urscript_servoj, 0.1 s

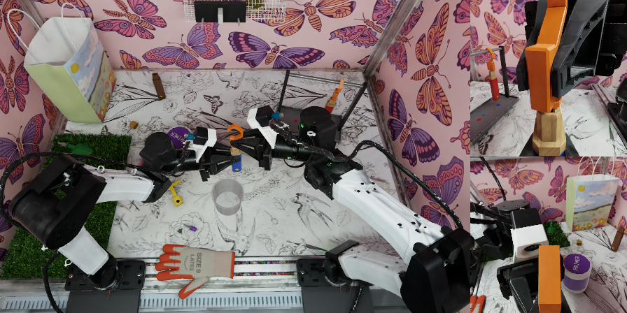R joints 27 69 43 11 -48 -8, 257 -37 277, 24 96 -16, 97 -25 -4, 10. L joints -36 99 36 66 50 -4, 254 -37 214, 8 -100 5, -100 -8 4, 20. Camera -93 -21 849, 47 -2 -88, -2 -100 2
servoj([0.4708, 1.2005, 0.7495, 0.1956, -0.8455, -0.1465]) # right
rq_move(228) # right
servoj([-0.6320, 1.7266, 0.6232, 1.1516, 0.8738, -0.0770]) # left
rq_move(201) # left

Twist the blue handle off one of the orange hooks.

servoj([0.4307, 1.2679, 0.7976, 0.1291, -1.0412, -0.2343]) # right
rq_move(255) # right
servoj([-0.6052, 1.7775, 0.6655, 1.1611, 1.0610, -0.1018]) # left
rq_move(254) # left
